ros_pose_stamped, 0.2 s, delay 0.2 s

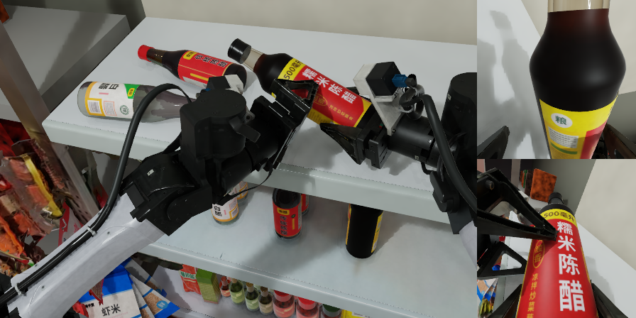R 255 -73 448, 57 82 -5, 80 -54 27, 63. L 255 -12 451, 83 -55 -13, -9 -36 93, 91. Camera -251 -21 867, 69 15 -71, 11 -99 -11
right_pose: {position: {x: 0.2552, y: -0.0727, z: 0.4485}, orientation: {x: -0.589, y: -0.420, z: -0.650, w: 0.233}}
right_gripper: {position: 0.0634}
left_pose: {position: {x: 0.2548, y: -0.0120, z: 0.4509}, orientation: {x: 0.715, y: 0.232, z: 0.411, w: 0.516}}
left_gripper: {position: 0.0913}

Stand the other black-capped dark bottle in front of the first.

right_pose: {position: {x: 0.2442, y: -0.0732, z: 0.4709}, orientation: {x: -0.563, y: -0.426, z: -0.674, w: 0.218}}
right_gripper: {position: 0.0225}
left_pose: {position: {x: 0.2737, y: -0.0218, z: 0.4580}, orientation: {x: 0.714, y: 0.249, z: 0.407, w: 0.513}}
left_gripper: {position: 0.0918}
